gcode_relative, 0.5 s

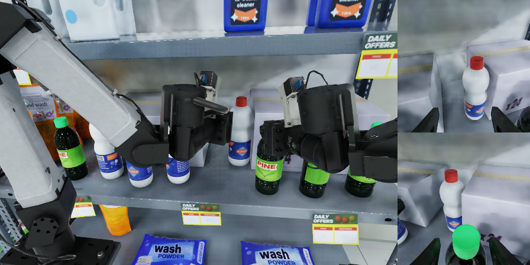R 241 -111 184, 93 29 -21, 30 -96 1, 59. L 265 24 204, 96 -27 -8, -27 -96 -3, 63. Camera -250 -13 410, 89 15 -43, 14 -99 -4

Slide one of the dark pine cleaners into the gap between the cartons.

T1 G91 G1 X8.6 Y3.7 Z-1.2 A0.1 B0.1 C-1.4 S9.4
T2 G91 G1 X-40.1 Y58.8 Z4.2 A0.1 B0.1 C-0.8 S69.3
